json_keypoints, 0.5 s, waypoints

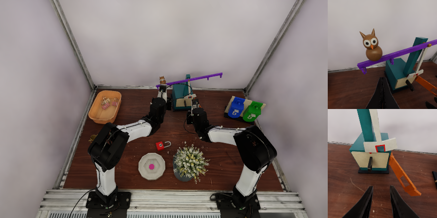R 457 -121 104, 89 5 -45, 9 -99 7, 33. L 484 49 227, 98 -17 -10, -18 -98 -1, 0. Camera -147 63 894, 62 -1 -79, 0 -100 2
{"right": {"points": [350.0, -126.7, 158.0, 454.7, -94.7, 102.1, 459.3, -147.5, 105.9]}, "left": {"points": [366.0, 69.6, 238.8, 481.9, 38.9, 227.2, 485.4, 58.6, 227.3]}}

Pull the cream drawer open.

{"right": {"points": [364.7, -104.2, 156.6, 473.4, -68.8, 112.2, 478.5, -118.4, 113.1]}, "left": {"points": [366.0, 69.6, 238.6, 481.8, 38.9, 227.0, 485.3, 58.6, 227.2]}}
